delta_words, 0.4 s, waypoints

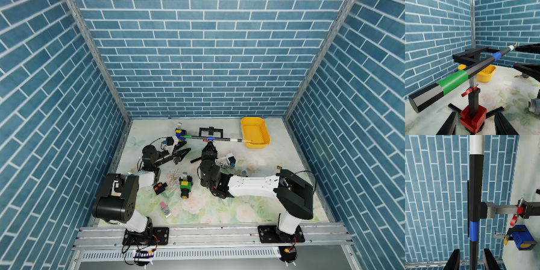R 41 630 454, 9 3 100, 1 100 -3, 27. L -73 671 479, 86 -2 51, 51 0 -86, 43. Camera 877, 1 77 64, 100 -1 0

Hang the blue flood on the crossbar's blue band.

R right 3 up 8 near 1 cw 1 tipleft 1 open 1 L right 0 tipaway 0 open 1
